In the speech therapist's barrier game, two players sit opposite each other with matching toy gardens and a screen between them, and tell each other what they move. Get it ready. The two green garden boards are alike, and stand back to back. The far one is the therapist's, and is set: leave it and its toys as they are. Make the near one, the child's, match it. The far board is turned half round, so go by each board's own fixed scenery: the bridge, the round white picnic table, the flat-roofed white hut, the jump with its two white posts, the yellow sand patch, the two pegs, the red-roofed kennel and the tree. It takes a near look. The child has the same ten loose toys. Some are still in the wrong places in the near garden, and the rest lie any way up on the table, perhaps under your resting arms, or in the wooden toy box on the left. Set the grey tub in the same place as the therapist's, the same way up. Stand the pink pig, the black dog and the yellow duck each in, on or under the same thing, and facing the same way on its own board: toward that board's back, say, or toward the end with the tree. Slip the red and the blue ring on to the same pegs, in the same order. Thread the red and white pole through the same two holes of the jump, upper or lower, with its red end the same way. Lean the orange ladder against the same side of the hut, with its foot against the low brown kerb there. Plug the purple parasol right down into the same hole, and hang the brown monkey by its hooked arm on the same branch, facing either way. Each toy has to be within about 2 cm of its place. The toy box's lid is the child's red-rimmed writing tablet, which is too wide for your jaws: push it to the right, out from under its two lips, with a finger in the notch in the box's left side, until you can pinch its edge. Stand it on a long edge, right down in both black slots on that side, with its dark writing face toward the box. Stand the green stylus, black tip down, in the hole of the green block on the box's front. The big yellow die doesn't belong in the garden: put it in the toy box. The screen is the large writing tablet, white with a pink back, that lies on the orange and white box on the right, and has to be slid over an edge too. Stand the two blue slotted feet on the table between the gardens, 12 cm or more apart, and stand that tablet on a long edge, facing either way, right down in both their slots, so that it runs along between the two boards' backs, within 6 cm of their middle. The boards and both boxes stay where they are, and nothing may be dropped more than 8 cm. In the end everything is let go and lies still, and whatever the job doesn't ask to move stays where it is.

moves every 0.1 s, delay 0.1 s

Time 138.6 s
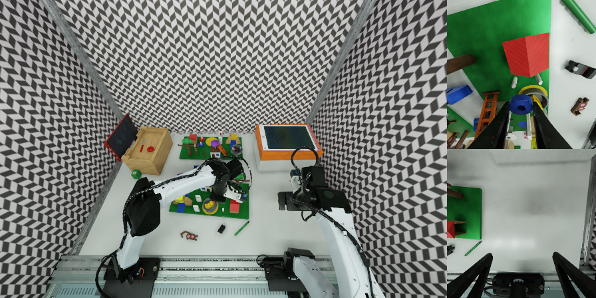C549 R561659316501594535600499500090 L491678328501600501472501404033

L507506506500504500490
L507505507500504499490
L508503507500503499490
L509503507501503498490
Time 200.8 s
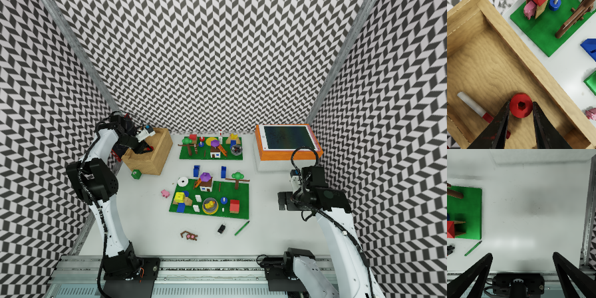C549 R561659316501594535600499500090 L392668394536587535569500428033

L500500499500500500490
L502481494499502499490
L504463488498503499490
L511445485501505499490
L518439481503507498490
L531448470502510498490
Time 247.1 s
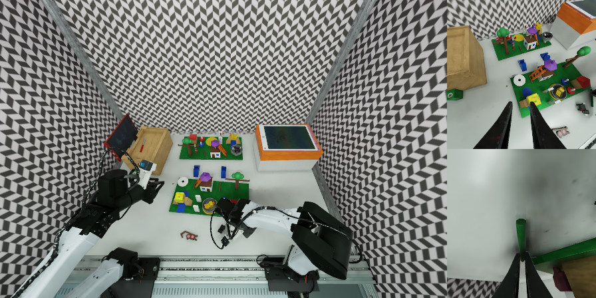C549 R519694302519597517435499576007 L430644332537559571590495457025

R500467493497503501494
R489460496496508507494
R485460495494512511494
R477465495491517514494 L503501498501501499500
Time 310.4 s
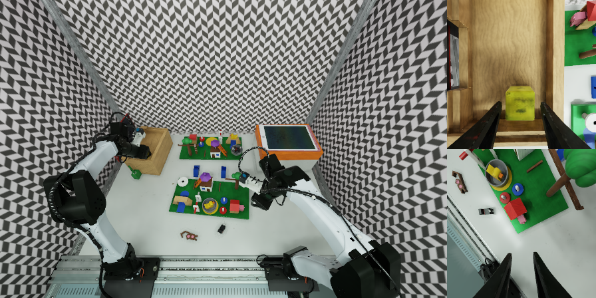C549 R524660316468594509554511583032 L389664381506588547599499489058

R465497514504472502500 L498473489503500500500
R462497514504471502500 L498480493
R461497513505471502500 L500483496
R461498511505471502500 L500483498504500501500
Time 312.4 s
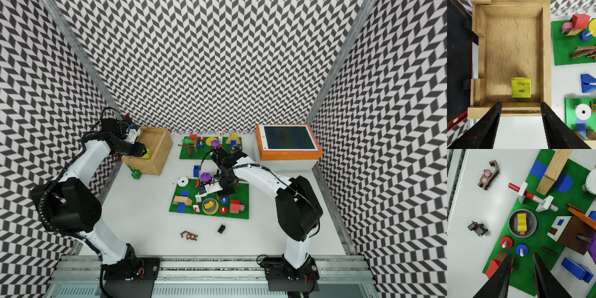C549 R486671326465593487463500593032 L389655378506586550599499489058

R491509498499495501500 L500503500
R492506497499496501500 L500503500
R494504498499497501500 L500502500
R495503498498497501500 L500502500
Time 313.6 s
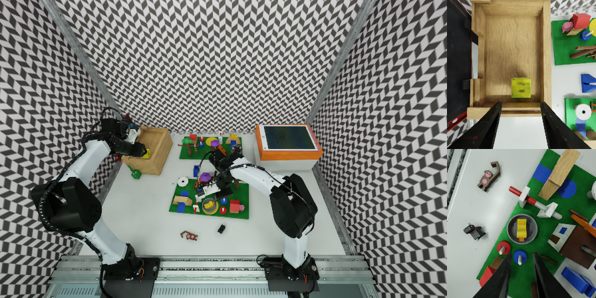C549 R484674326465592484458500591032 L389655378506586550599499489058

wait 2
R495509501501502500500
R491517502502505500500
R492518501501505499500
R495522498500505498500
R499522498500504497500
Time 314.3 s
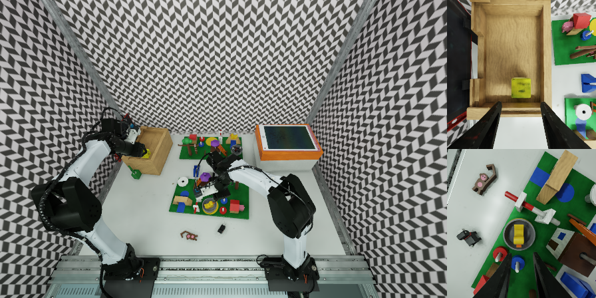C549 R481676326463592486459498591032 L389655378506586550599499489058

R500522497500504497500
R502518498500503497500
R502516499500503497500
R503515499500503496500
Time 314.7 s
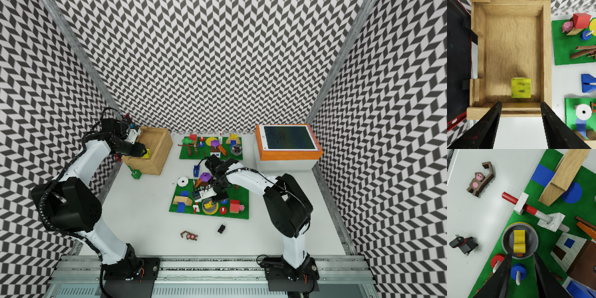C549 R479680325463592485460498592032 L389655378506586550599499489058

R503517497500503496500
R504515497499503496500
R505515496499502496500
R505513496499501497500
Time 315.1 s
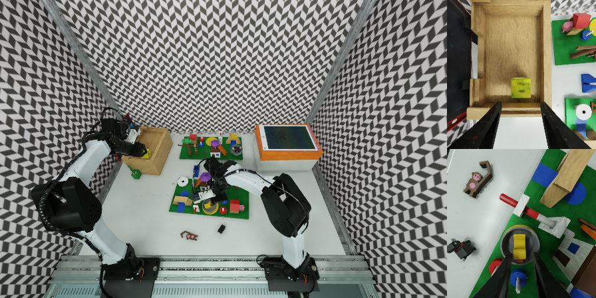C549 R478682324463592485460499592032 L389655378506586550599499489058

R505512496
R505511496
R505509497
R506509497
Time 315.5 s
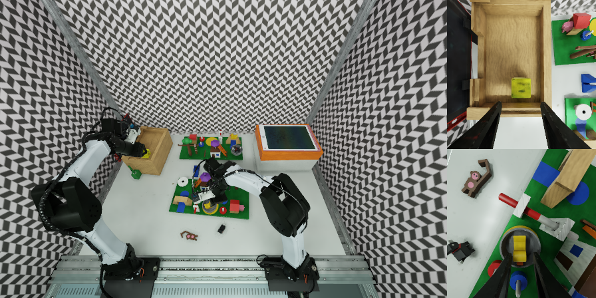C549 R478683324463592485460499592032 L389655378506586550599499489058

R506509497499501497500
R505507497
R503504499
R503502500
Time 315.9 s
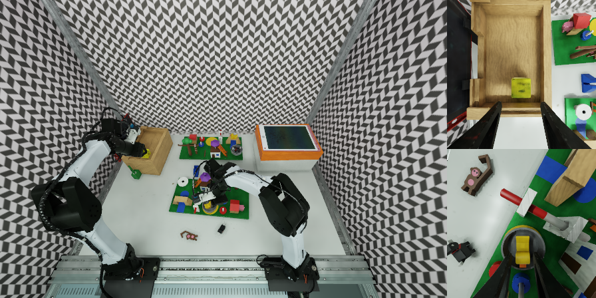C549 R479685323464592484460501592032 L389655378506587550599499489058

R502501501
hold
hold
hold
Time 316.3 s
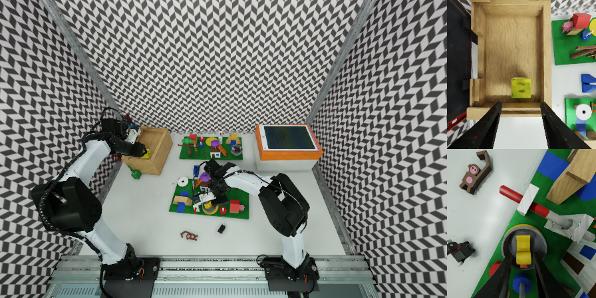C549 R479686323465592484461501592032 L389655378506587550599499489058

hold
R500499500500500500478
R500499500500500500478
R500499500500500500487
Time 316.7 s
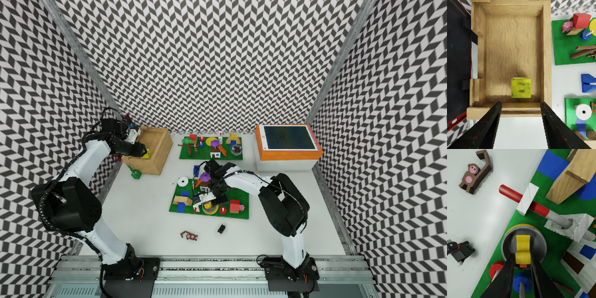C549 R479686323465592485461501592021 L389655378506587550599499489058

R500499500500500501491
R500499500500500501491
R500499500500500501491
R502481500500501499490
R505462499500502498490
R505444497501507498490
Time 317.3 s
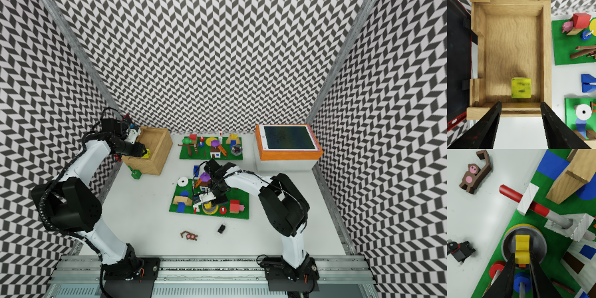C549 R479685323466593484461502592020 L389655378506587550599499489058

R504430495504513499490
R495430491504519500490
R485437488503524500490
R472457495502524501490
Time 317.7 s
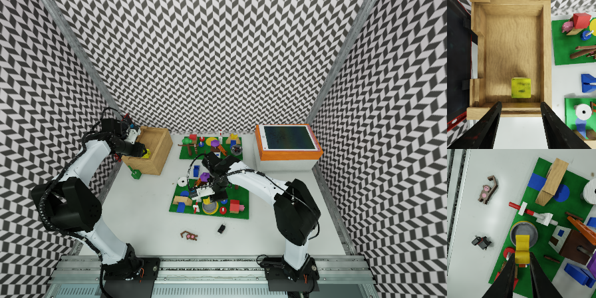C549 R478668322465593491472499596020 L389655378506587550599499489058

R466473503501523502490
R462481512501522503490
R469489514501517503490
R466497514501514503490
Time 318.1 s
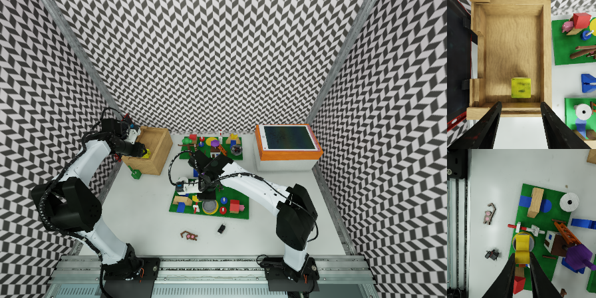C549 R468660321463593499491497600020 L389655378506587550599499489058

R463501514501512503490
R455501516501511505490
R461500515502509505490
R469504513502507505490
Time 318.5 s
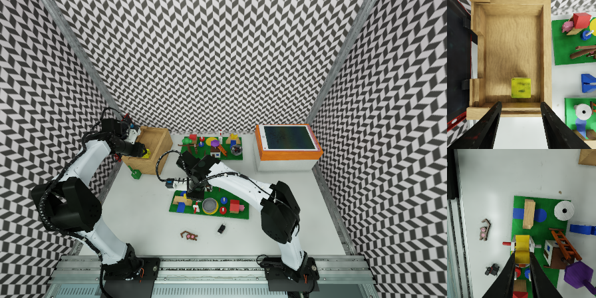C549 R459662323463593501500499600020 L389655378506587550599499489058

R475504512503506505490
R476505511503505505490
R477504511503503505490
R478501510503503505490
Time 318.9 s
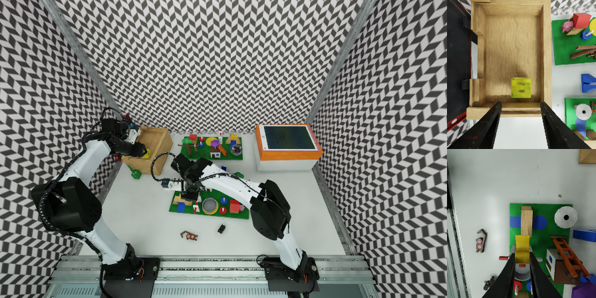C549 R452668324463593502507500600020 L389655378506587550599499489058

R480498510504502506490
R482496509504502506490
R483496509504501505490
R484499508503501504490
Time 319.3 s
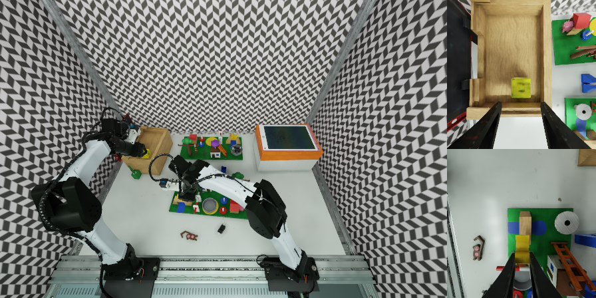C549 R449670325461592503509500600020 L389655378506587550599499489058

R484501508503501504490
R485498507503501504490
R487494507503501504490
R488492507503501504490
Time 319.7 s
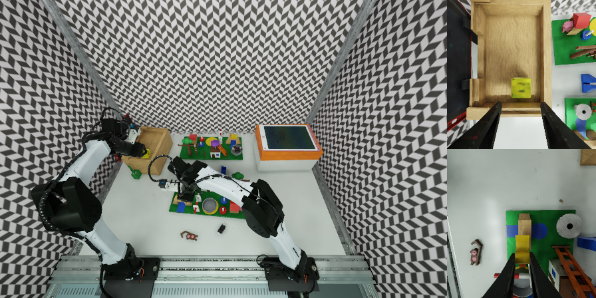C549 R448672326462592503510501600020 L389655378506587550599499489058

R489491507504501504490
R490491507504500504490
R490492506503500504490
R491492505503500503490
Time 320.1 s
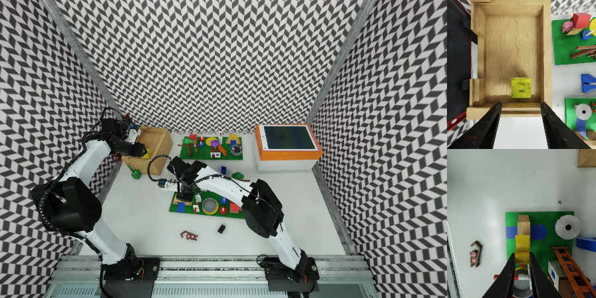C549 R447672326461592504510500599020 L389655378506587550599499489058

R494495504502500502490
R497499502
hold
hold
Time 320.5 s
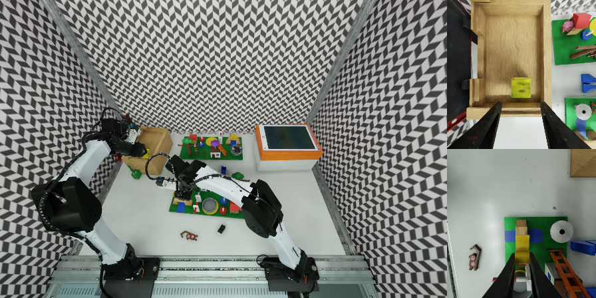C549 R445670327458591506510498599020 L389655378506587550599499489058

hold
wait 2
R501504499
R501508499499500499490
R502511499498500498490
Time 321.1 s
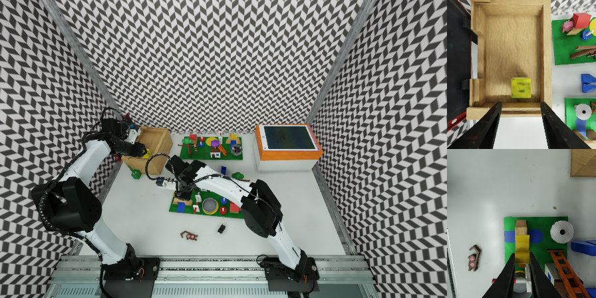C549 R444670328458591506510498599020 L389655378506587550599499489058

R503514498498500497490
R503515498498500497490
R503513498498500497490
R503510498498500498490
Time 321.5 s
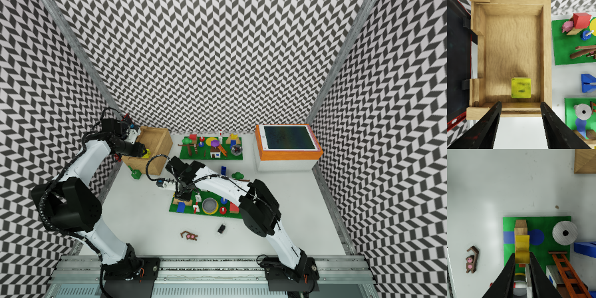C549 R444673328459591506510498599020 L389655378506587550599499489058

R503510498498500498490
R503510498
R503508498
R503507498
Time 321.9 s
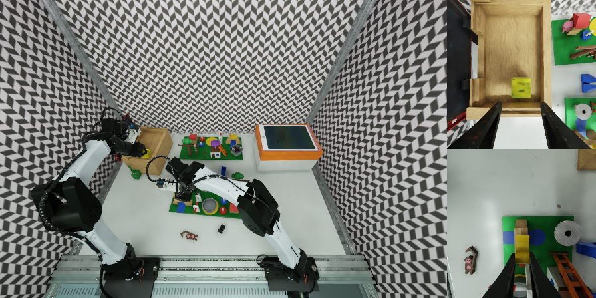C549 R444674328460592505510499599020 L389655378506587550599499489058

R503507498
R504507498
R504508497
R504507498
R504507498
R503505498
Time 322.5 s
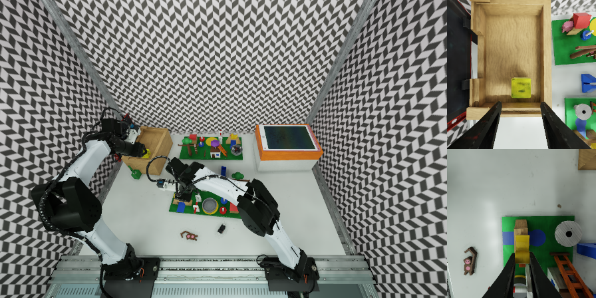C549 R444675328461592505510499599020 L389655378506587550599499489058

R502504498
R502502499
hold
hold
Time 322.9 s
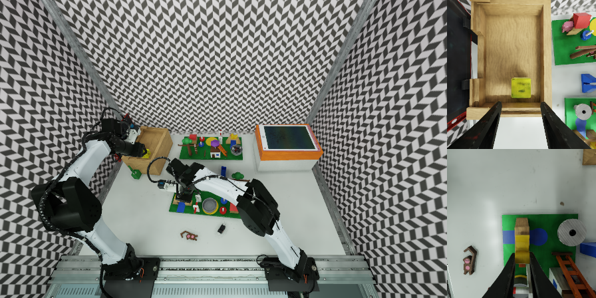C549 R445676327462592504510500599020 L389655378506587550599499489058

hold
R500500499500500499540
R500500499500500500540
R500499500500500500540
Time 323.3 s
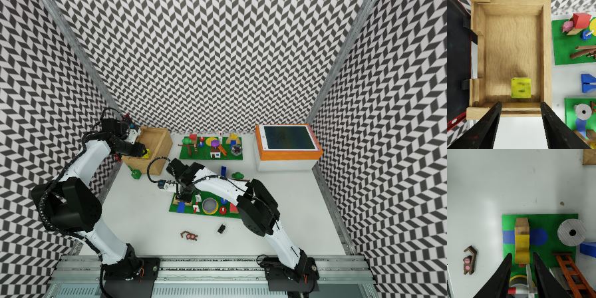C549 R445676327462592504510500599044 L389655378506587550599499489058

R500499500500500500530
R500499500500500500523
R500499500500500500509
hold
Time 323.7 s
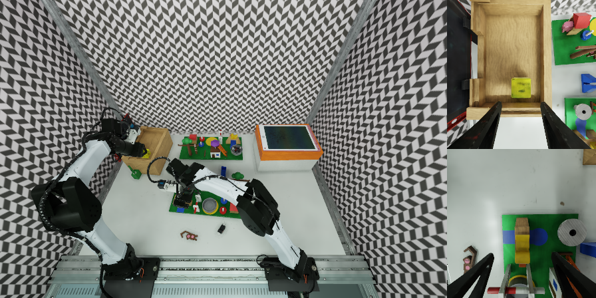C549 R445676327462592504510500599086 L389655378506587550599499489058

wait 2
R511484497498499499500
R522468495497498498500
R526459492497496499500
R526448494499496502500
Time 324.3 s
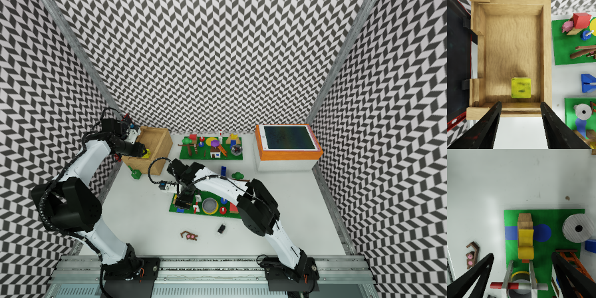C549 R448676326465594501510503599086 L389655378506587550599499489058

R531448493503493508500
R537455490505491511500
R533469490505491510500
R529483492504491509500
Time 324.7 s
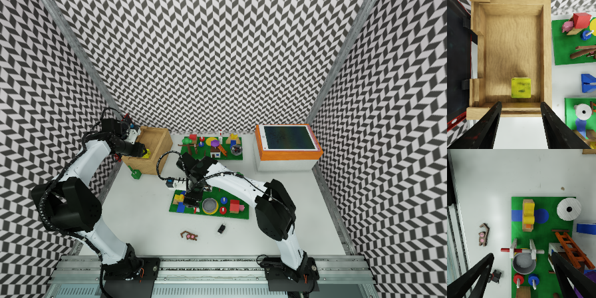C549 R457667324463593499507504600086 L389655378506587550599499489058

R526494493504491509500
R534503489502491507500
R526497492503493507500
R523495496504492509500
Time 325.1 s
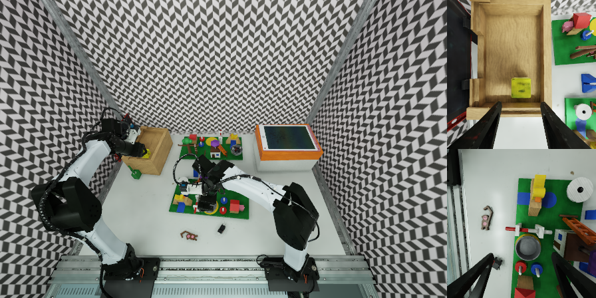C549 R472668320461592496501505600086 L389655378506587550599499489058

R524499497505491509500
R530505496504491508500
R526503497504492508500
R510502502504492508500
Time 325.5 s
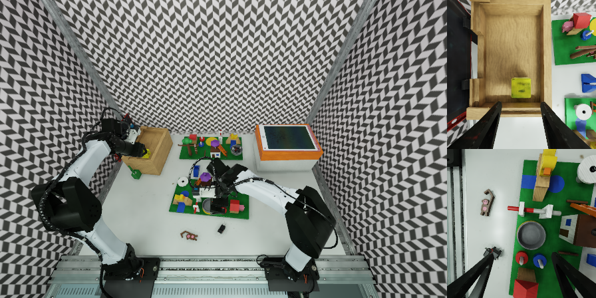C549 R482672318458591494497505600086 L389655378506587550599499489058

R499502507505492508500
R493504509504493507500
R494508508503494506500
R496511506501496504500
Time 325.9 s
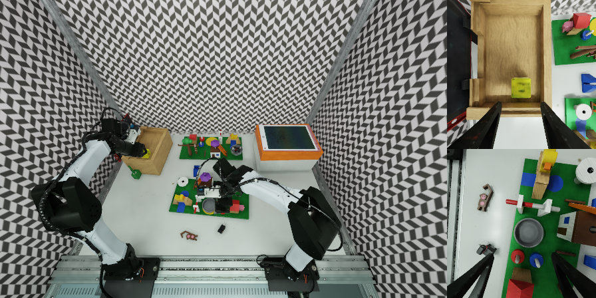C549 R483674320454588494491502600086 L389655378506587550599499489058

R498510505501496503500
R498507505501496503500
R498507504501497503500
R498507504501497503500
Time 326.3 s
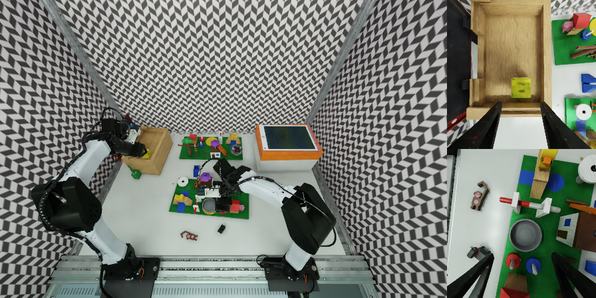C549 R483677322453588494490501599086 L389655378506587550599499489058

R498505503501497503500
R499503501500497502500
R500502500500498502500
hold
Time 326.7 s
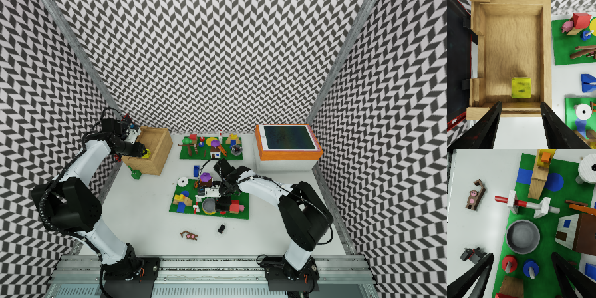C549 R482679323452587494488500599086 L389655378506587550599499489058

hold
hold
hold
hold
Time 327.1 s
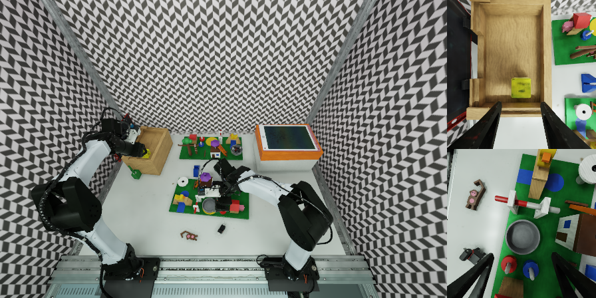C549 R482679323451587494488500599086 L389655378506587550599499489058

hold
hold
hold
hold
